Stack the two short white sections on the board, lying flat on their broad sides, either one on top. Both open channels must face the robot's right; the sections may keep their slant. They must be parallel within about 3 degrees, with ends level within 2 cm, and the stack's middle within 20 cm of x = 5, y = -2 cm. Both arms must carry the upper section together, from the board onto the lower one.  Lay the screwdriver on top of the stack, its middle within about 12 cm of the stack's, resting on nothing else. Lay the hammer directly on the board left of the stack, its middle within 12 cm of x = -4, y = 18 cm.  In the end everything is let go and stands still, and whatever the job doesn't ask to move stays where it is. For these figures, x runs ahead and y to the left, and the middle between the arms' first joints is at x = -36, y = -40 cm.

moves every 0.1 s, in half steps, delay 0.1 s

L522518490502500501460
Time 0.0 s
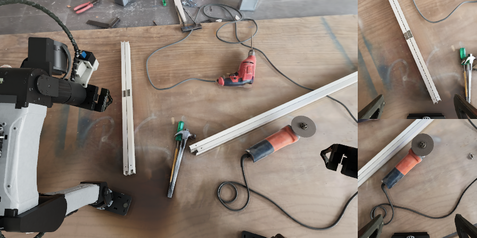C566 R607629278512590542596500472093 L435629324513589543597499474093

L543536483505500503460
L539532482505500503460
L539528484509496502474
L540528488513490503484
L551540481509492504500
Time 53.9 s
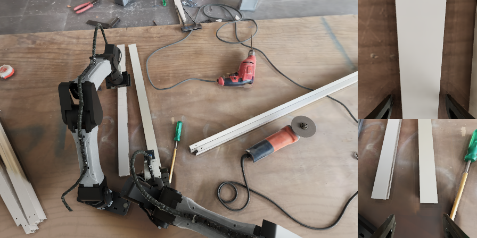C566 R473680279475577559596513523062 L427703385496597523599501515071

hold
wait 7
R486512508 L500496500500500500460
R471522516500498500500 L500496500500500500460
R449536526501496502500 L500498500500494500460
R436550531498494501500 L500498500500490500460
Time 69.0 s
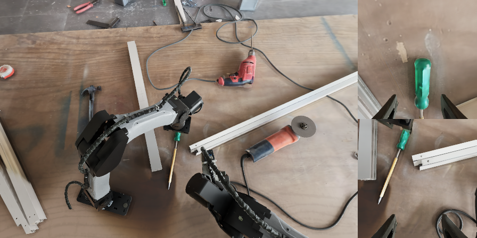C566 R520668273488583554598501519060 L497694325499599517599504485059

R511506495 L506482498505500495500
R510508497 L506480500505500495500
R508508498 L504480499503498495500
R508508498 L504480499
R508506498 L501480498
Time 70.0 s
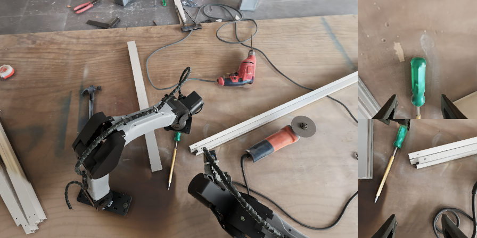C566 R522669273490584554598500518060 L498692325502598519599501486059

hold
L499518498500500500493
L499532498500500500493
L499540496500500500495
L504532501
L507530504
L505532505
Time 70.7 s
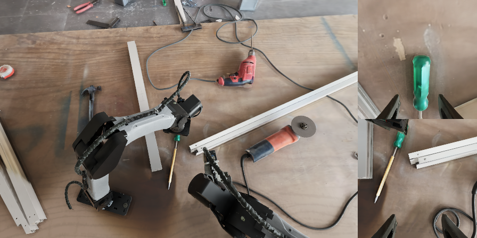C566 R522669273490584554598500518060 L497696323501598518599501486052

L502536501500498500500
L500538500
L502540501
L502540501
L500540500
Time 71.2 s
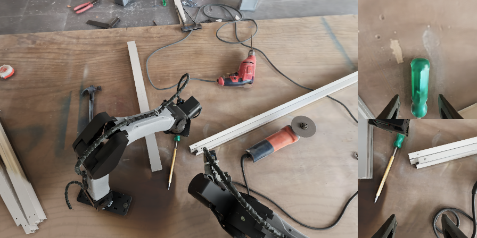C566 R522669273490584554598500518060 L497698324503598520599500487052

L499536498497500505500
L498530499495500505500
L498528499497500505500
L498526501
L498526501
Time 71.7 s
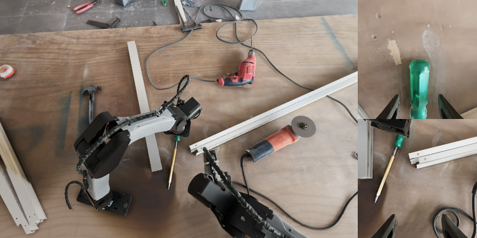C566 R522669273490584554598500518060 L498699324503598520599500487052

L498522499
L498514501
hold
hold
hold
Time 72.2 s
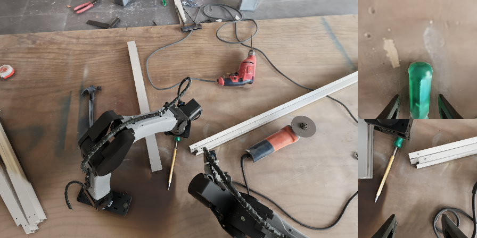C566 R522669273490584554598500518060 L497702324502598519599501487052

hold
hold
L499500498498500501460
L499500498498500501460
L499500498498500501467
L499500498498500501475
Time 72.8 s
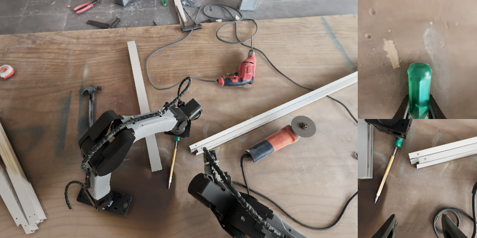C566 R522669273490584554598500518060 L497703324501598519599501487026

L500500500500500500475
L500500500500500500475
L502468501
L505438503
L498402517499498498490
L492376531
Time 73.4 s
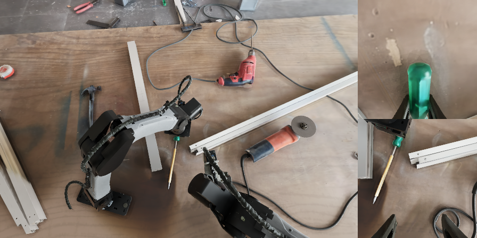C566 R522669273490584554598500518060 L498700324500598518599502487026

L467394548501492498490
L445418558501488498490
L436444556499488498490
L436458556499490498490
L445462560501494496490
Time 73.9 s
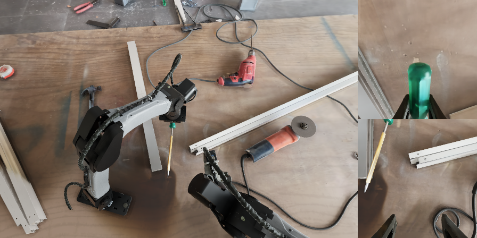C566 R522669273490584554598500518060 L491689335498598518600503496026

L452468562503494495490
L453476564501494496490
L451484564499494496490
L452488562499496496490
L450488563499494496490
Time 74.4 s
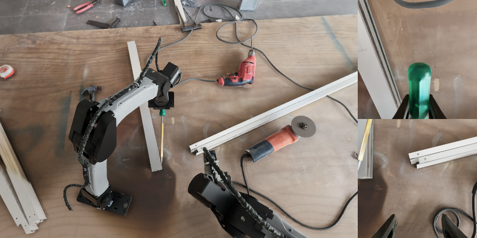C566 R522669273490584554598500518060 L479686348497598519600502505026

L451484564499494496490
L454484563501494496490
L452484562501494496490
L448486561499494496490
L452484562499494496490
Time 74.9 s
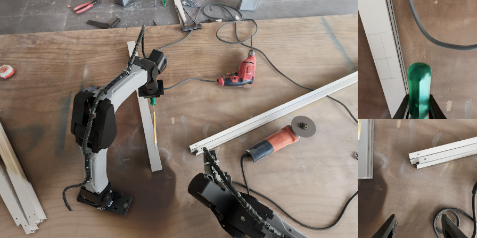C566 R522669273490584554598501518060 L468686361495598519599502513026

L448486563499494496490
L448486561499494496490
L451486556499494496490
L468486535
L475498523497498497490
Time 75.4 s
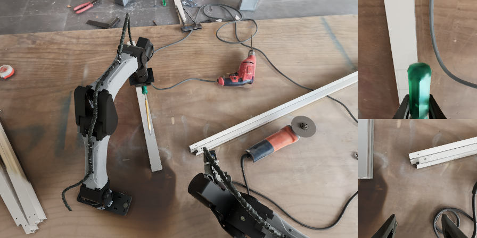C566 R522669273490584554598501518060 L457686375494598519598502521026

L482506517497498497490
L483512523499498496490
L483512523501496496490
L481504522
L489494520503498495490
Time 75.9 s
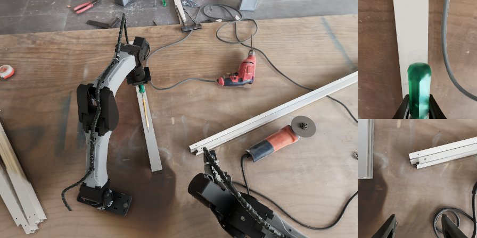C566 R522669273490584554598501518060 L453690378493598516597503524026

L496492517505498495490
L501496512505500497490
L502502508
L500508506
L499512504
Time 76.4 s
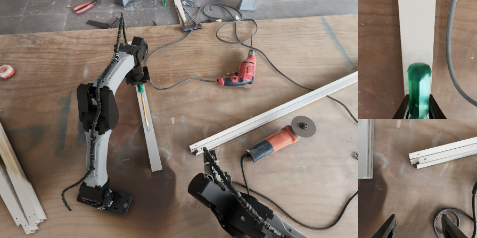C566 R522669273490584554598501518060 L452692380493598517597503525026

L499506504
L502502506
L502496506
L502496506
L500496506
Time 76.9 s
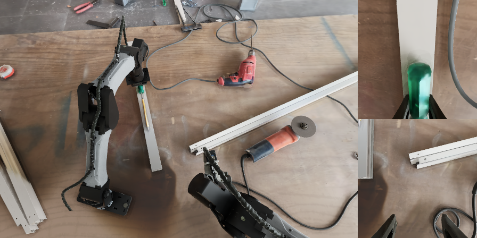C566 R522669273490584554598501518060 L452693380493598517597503525026

L499496504
L501496504
hold
hold
hold
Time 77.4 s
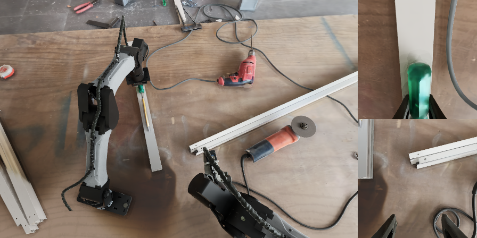C566 R522669273489584554598501518060 L452693380493598517597502525026

hold
L498496501
L498496501
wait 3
L500496500500500500523
L500496500500500500523
L500496500500500500520
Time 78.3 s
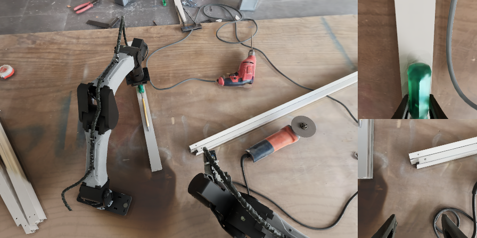C566 R522668273489584554598501518060 L452693380494598517597502525037

hold
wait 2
L501474496
L502452493
L505420488
L508396481
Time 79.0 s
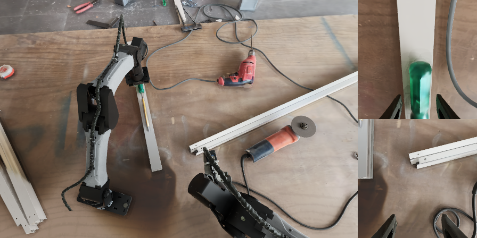C566 R522668273489584554598501518060 L452691380494598517597502525047

L507400478
L506410474
L504440474
L505466478
L506482482
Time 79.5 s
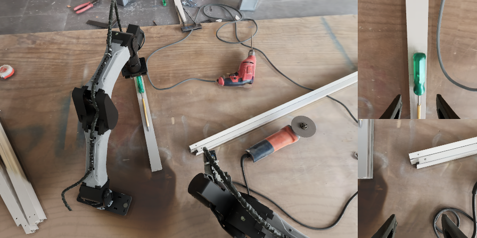C566 R522668273489584554598501518060 L452677379494598519597501525047

L507484488
L509484494
L509484496
L508484498
L506484498
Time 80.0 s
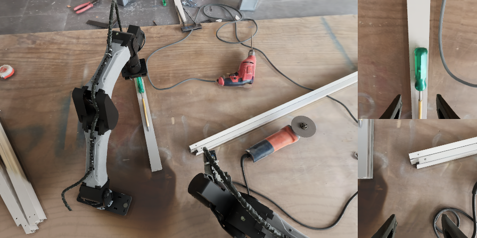C566 R522668273489584554598501518060 L452677378494598516597502525047

L502486499
L499490502
L499496502
hold
L498504501
